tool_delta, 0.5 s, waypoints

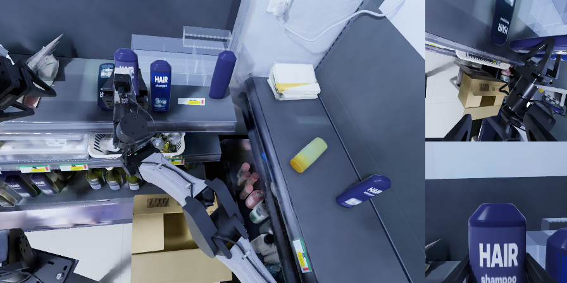R -134 460 498, -12 -34 93, 99 0 13, 56. L -278 426 342, 45 78 43, 72 -60 35, 62. Camera 698, 16 82 55, 98 -20 0

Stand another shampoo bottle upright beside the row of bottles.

R485512492499501499459 L500500500500500500501
